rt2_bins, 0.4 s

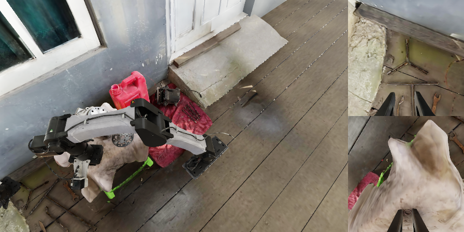R 246 59 321, -3 -4 -100, 70 71 -4, 15. L 448 408 181, 45 17 -88, 35 -94 -1, 29. Camera -120 -17 1014, 39 -34 -85, -66 -75 -1

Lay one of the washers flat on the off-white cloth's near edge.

0 124 122 159 142 118 121 214 128 128 128 128 128 128 172
